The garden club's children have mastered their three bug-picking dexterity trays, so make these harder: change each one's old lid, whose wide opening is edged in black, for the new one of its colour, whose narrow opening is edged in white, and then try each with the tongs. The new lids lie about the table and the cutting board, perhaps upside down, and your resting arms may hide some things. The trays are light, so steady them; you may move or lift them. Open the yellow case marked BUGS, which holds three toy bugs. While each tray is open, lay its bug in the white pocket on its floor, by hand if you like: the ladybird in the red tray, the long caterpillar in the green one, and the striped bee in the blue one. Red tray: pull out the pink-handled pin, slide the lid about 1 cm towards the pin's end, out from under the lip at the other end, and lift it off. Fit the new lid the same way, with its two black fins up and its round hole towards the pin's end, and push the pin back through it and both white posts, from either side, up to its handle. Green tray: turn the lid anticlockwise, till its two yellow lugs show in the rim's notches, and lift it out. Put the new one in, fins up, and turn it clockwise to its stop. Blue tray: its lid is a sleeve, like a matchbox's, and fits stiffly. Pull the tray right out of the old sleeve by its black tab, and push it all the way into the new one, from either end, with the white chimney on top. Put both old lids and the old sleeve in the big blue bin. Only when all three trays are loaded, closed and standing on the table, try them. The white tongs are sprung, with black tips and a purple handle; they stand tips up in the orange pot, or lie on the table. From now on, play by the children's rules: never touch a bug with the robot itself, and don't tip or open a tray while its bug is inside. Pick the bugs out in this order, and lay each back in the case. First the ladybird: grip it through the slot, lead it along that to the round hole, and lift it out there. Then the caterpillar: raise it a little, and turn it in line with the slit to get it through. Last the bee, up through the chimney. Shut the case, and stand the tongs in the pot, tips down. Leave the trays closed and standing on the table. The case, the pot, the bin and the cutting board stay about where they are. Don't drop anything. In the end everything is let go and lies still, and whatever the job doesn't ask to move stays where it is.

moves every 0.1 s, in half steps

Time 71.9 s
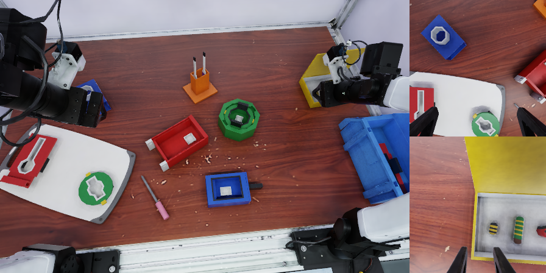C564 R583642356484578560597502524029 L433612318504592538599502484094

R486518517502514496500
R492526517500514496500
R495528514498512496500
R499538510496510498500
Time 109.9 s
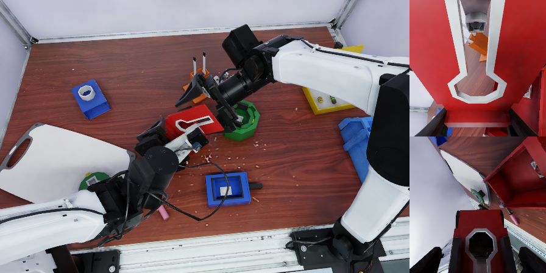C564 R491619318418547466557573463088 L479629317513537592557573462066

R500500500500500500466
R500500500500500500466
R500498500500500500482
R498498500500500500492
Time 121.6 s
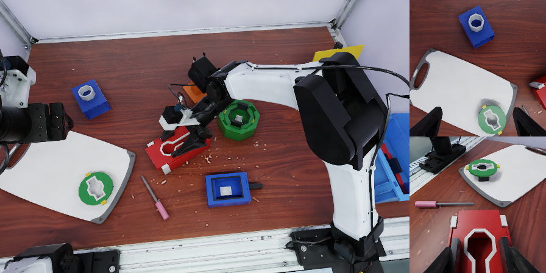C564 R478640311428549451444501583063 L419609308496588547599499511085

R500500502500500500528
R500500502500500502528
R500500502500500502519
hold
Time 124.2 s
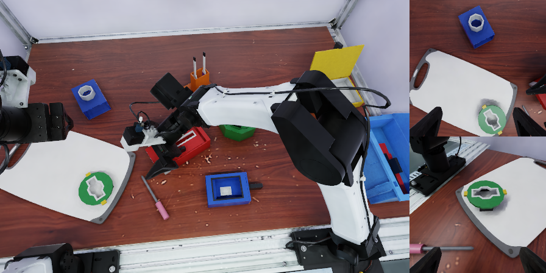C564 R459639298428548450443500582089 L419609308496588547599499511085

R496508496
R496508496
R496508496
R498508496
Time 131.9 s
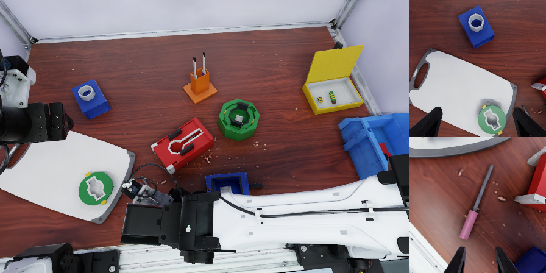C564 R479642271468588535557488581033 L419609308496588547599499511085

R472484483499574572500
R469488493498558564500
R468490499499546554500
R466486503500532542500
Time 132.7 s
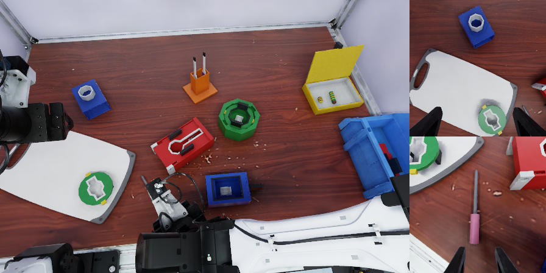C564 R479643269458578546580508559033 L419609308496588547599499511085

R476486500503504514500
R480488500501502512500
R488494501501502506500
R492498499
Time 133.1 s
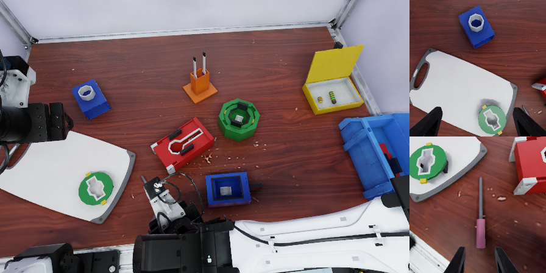C564 R476641269454575548580512558033 L419609308496588547599499511085

hold
hold
hold
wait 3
R493520509501500492500
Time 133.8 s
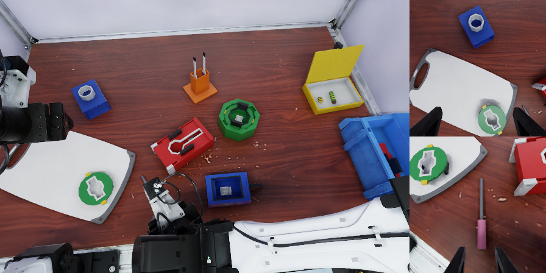C564 R476641269454575548581512558033 L419609308496588547599499511085

R490534517501502488500
R492538519501502486500
R496536518501500486500
R498528516503500488500
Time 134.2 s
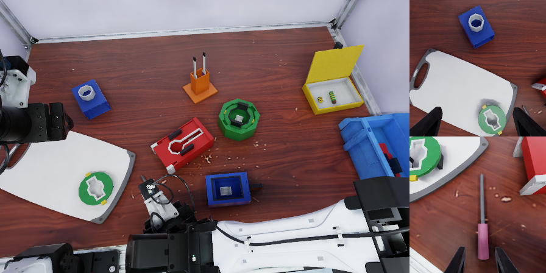C564 R474647270459577549581507557033 L419609308496588547599499511085

R499526514503500490500
R501524514501500490500
R503520514501500490500
R501516514501500492500
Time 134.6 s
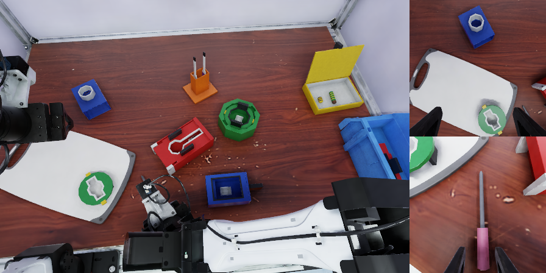C564 R473650272461578549582505557033 L419609308496588547599499511085

R501518512501498492500
R503522512501498490500
R503520512501500490500
R501512508501500494500
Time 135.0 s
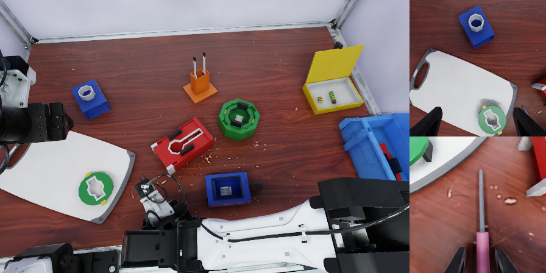C564 R472653272463579550582502557033 L419609308496588547599499511085

R503506506
R507504507
R507504507
R507504507
R507506507
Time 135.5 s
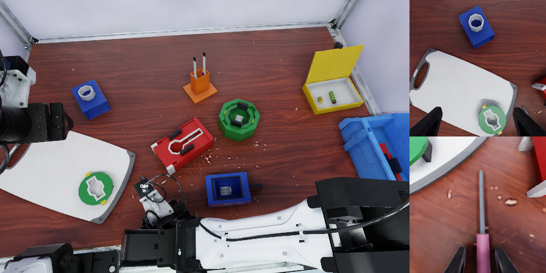C564 R472653273464579550582502557033 L419609308496588547599499511085

R506504505
R506504501
R504504498
R502504498
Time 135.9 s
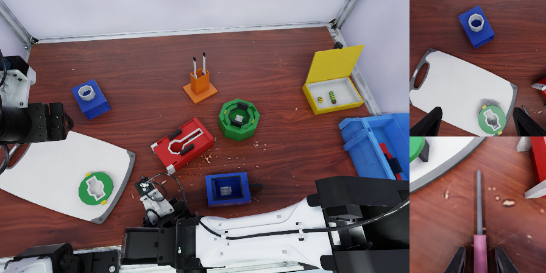C564 R472653273464579550582501557033 L419609308496588547599499511085

R502504498
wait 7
R500500500
R500498502
R498498500500500498475
R498498500500500500475
R496498500500500500488
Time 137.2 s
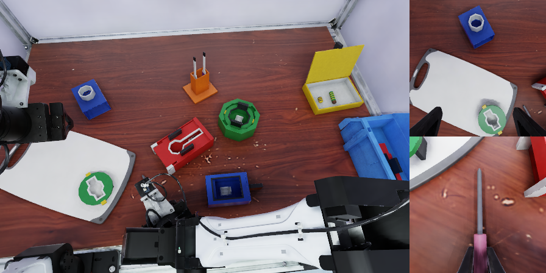C564 R473653273465579550582500557013 L419609308496588547599499511085

R496496500500500502495
R496496500500500502495
R496496500500500500495
R496496500
R496496500
R496496500
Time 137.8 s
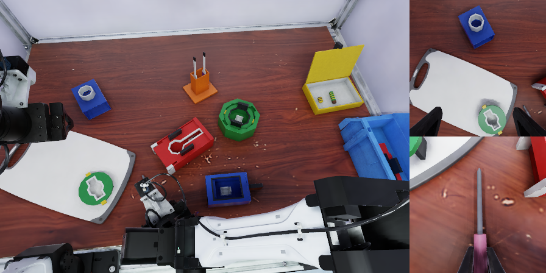C564 R473653273466579550582499557013 L419609308496588547599499511085

R496496500
R496496502
R496496502
hold
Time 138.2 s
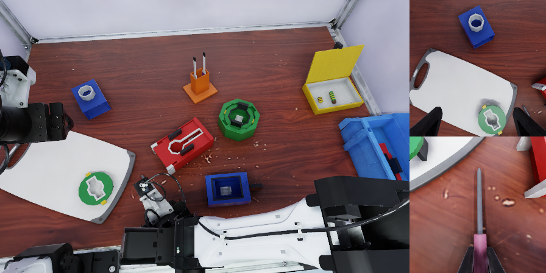C564 R473653273465579550582500557013 L419609308496588547599499511085

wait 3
R500478500 L511492507498508500500
R498456500 L525484516496514502500
R488446501 L557478538490530503500
R478442504 L581478554485542505500
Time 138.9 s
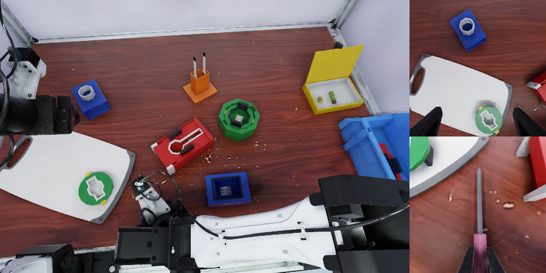C564 R471649273466580550582499557013 L425607313500590545600499501085

R478442504 L605492559481552508505
R483448504502498504490 L615506556477556510505
R508458499 L622520542477556512500
R527462493502496500504 L623526536479556512500
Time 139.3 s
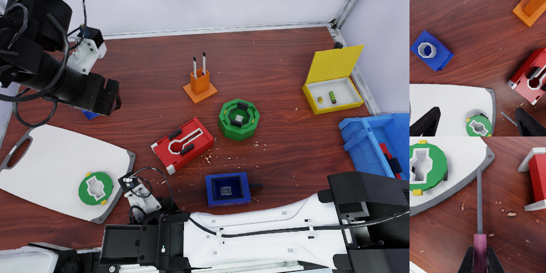C564 R468644274465579550582499558013 L446608324509594534596501471089

R556462487504498502500 L622538522479554512500
R582464488503498506490 L623542516481552512500
R612486489506498505490 L622552504483550512505
R619502492507500507504 L621556498483548512505
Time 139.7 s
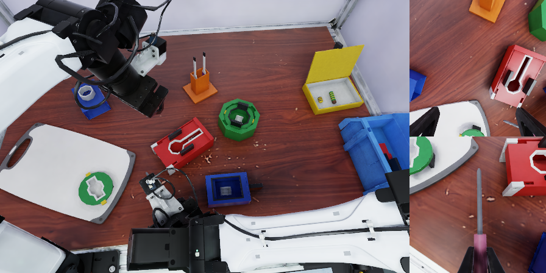C564 R482642272465579550580498560013 L468616327512597522583502445093

R607516498507502509500 L618564489485546513500
R588520503505502511490 L614570485485544513500
R546508505505504513490 L598574480487540513500
R516494504503504514504 L587574478489536511500
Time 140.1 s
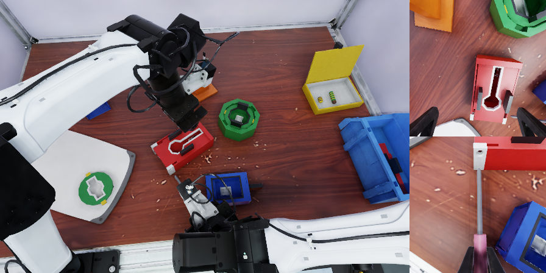C564 R496647272466579550580496560013 L487628324509599511568501427094

R496484502503502514500 L560570484493526507500
R498484502503502512490 L541566488497518506500
R502488502503502508490 L520542496500510502500
R504490502503502506490 L506530497498506502500
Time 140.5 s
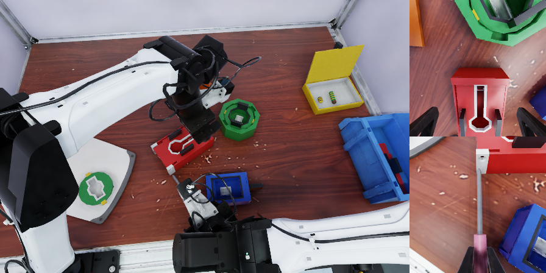C564 R495646272463578551580499560013 L494636323509599509561501421094

R504492502503502506490 L498518500
R504494502 L496516498
R502496502 L492516495495502506500
L492516495495502506500
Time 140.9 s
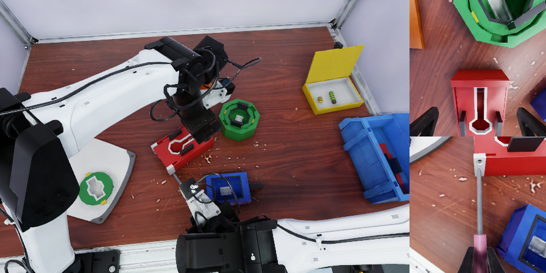C564 R496645272462576552581500559013 L495636323509599509560502420094

L492514495495502506500
L494508495
L496504498
L496502498
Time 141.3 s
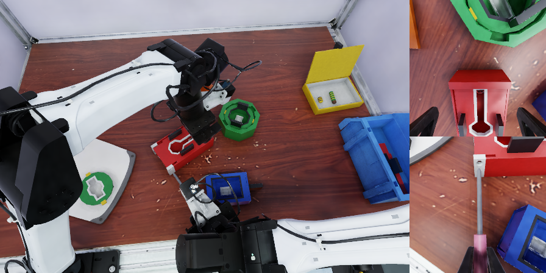C564 R496645272461576552581500559013 L494638323508599508559501420094

L496500498
L496500496
L498500496
L498500498
hold
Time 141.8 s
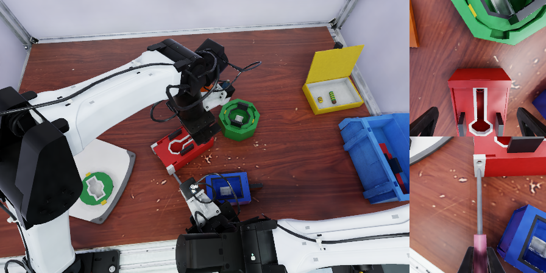C564 R496645272461576552581500559013 L494638322508599507559501420094

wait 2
R497504510498500498490 L502520498498498502500
R496506518496498496490 L504536498493496505500
R494506520496498496490 L504540498493494507500
R493506513494496497504 L506540501493496505500
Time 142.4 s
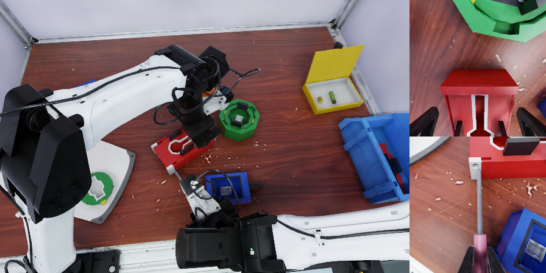C564 R496645274463576553581499558013 L493643322504600503560500420094

R492504501494494497490 L508526503496496504500
R492504497496494500495 L510518503
R492504497496496500495 L510514505500496500500
R492504497496496500495 L512508505500498500500
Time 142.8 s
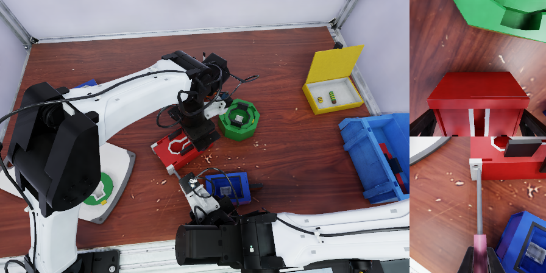C564 R496645275462577552580500559013 L493648321501600500560499420094

R494504497 L512510505
R494504497 L511512507500498500500
R496504500 L511510507
R496502500 L513508507
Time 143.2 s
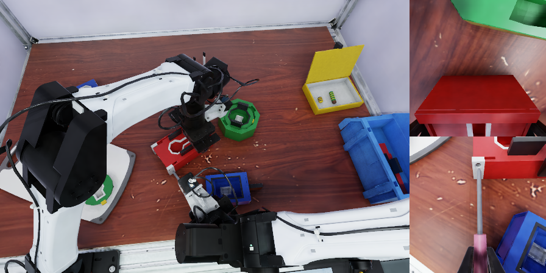C564 R495645274462577550580500560013 L493651321499600498560499420094

L513500509
L513496509
L511496507
L511496507
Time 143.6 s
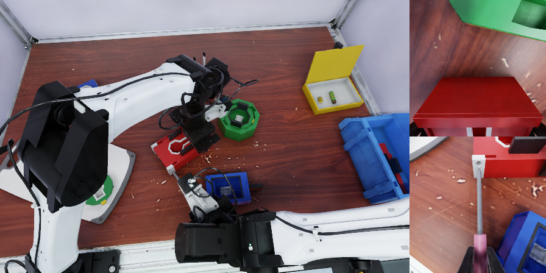C564 R495646274462578550579500561013 L493651321500600498560499420094

L511496507
L509496507
L510496505
L506496505
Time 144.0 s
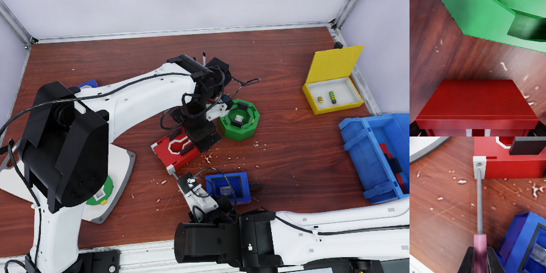C564 R495645274462578550579500561013 L494651322501600500561499421094

L504498502
hold
L500500500498500502481
L500500500498500502481
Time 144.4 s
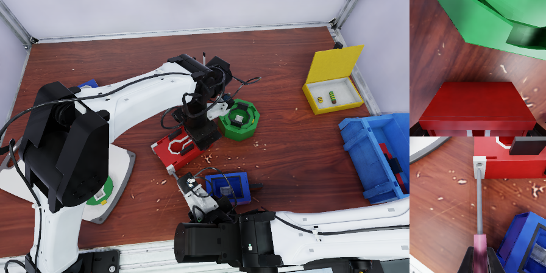C564 R495645274462578550579500561013 L495650322501600500561499421085

L498500498498500502490
L496500496498500502492
L496500496498500502492
L496500496498500502492
L496500496
L496500496
L496500496
L496500496
L496500496
L496500496
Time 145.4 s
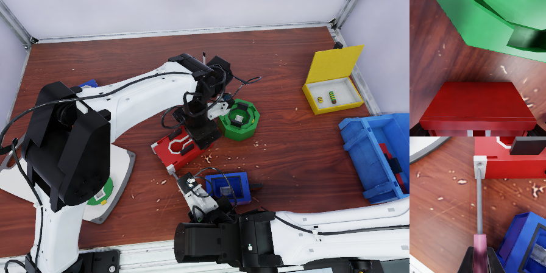C564 R495645274462578550579500561013 L495650322501600500561499421084

hold
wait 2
R500500504498500498490
R497500508
R495502510
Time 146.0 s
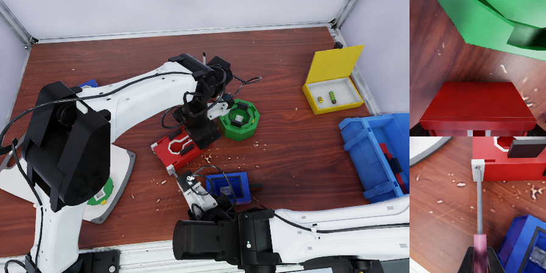C564 R494645275462578550580501560013 L494650322500600500561499421084

R495504506
R496506504
R493504505
R496502504
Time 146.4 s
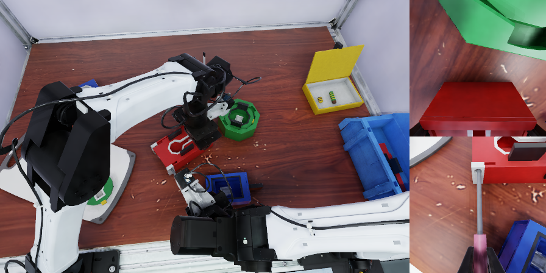C564 R493645276462578550580500560013 L494650322500600500561499421084

R498504502
hold
hold
hold
hold
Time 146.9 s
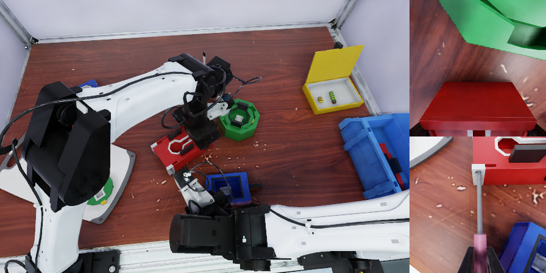C564 R493645277462578550580500560013 L494650322500600500561499421084

R502504498
R502504498
R502504498
R502504498
R502502498
R502502498
R502502498
R502506496
R501508492
R501512492498500498490
R501514494
R503516494496502498490
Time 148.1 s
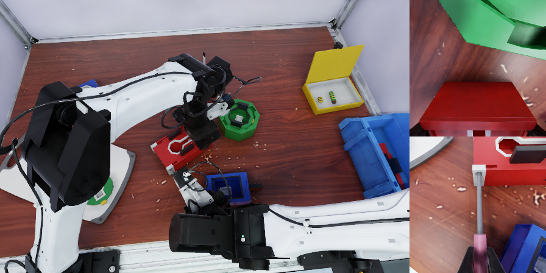C564 R492646277462578550580501560013 L494650322500600500561500421084

R505518494496502496490
R505516492496502496490
R507516493496502496490
R509516493496500496490
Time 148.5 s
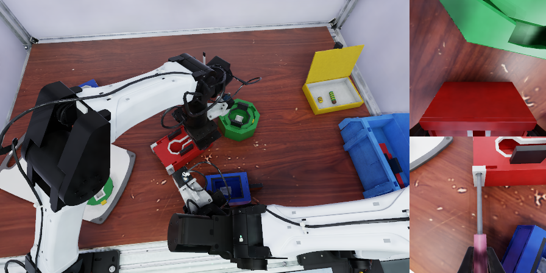C564 R492646277462577550581501559013 L494650322500600500561500421084

R509516493497500494490
R509514493497500494490
R509514493497500494490
R511514493497500494490
R511514493497500494490
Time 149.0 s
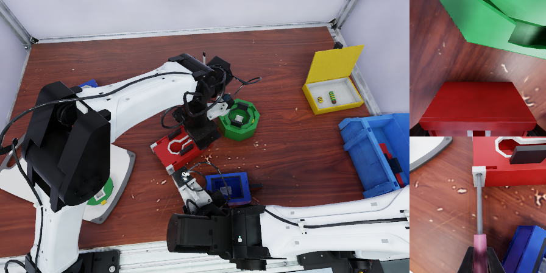C564 R492646277462577551581501559013 L494650322500600500561500421084

R511512495496498496490
R509512495496498496490
R509512495496498496490
R509510495496498496490
R509510495496498496490
R509510495
R509510495
R509510495
R509510495
R509510495
R509508495
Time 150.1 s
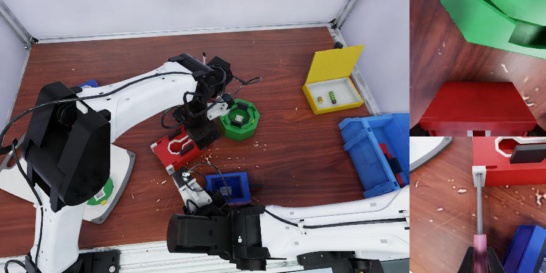C564 R492646277462577551581502558013 L494650322500600500561500421084

R509508495
R509508495
R509508495
R509508495
R508508497
R508508497
R508508497
R509508495
R509506495
R506506505497498494490
R503504514495498491490
R496502518495498491490
R490498523495498493490
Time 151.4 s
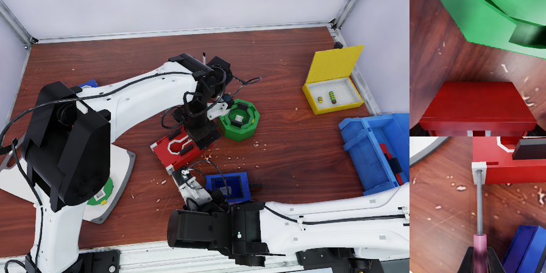C564 R492647277463580547580502560013 L494650322500600500561500421084

R481496534
R472492543
R465488551
R460486554508502503490
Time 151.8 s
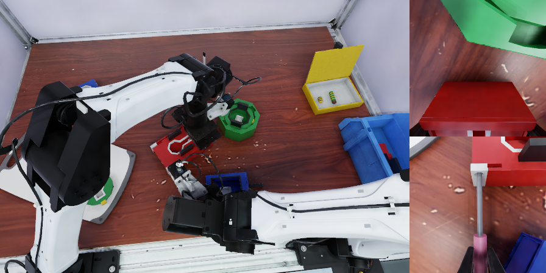C564 R490649280465583543579502561013 L494650322500600500561500421084

R458482560510504505490
R454478564511504507490
R451476566513506507490
R447472571517508512490
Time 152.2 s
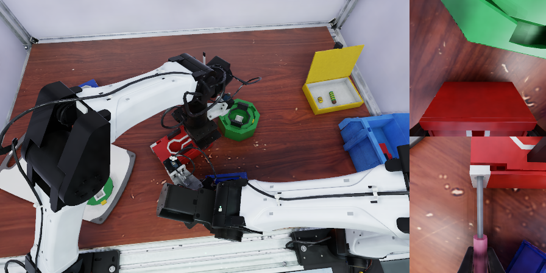C564 R490650282469588537578501563013 L494650322499600500561500421084

R447470571521508514490
R444468575524508518504 L504502498
R442466579526508519500 L504502496
R440464582528508521500 L506502497
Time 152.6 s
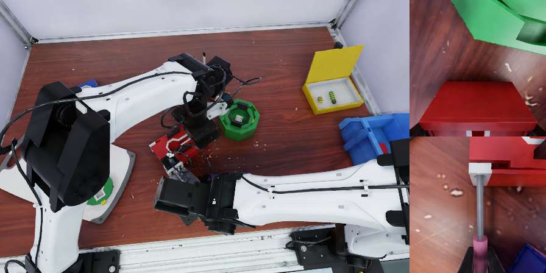C564 R489651282471590533578501563013 L493650323498600501561502421084

R437464586532510521490 L506502497
R435462588534510523490 L509502495
R430460594536510524504 L509502495496500496490
R430460594536510526500 L509502495
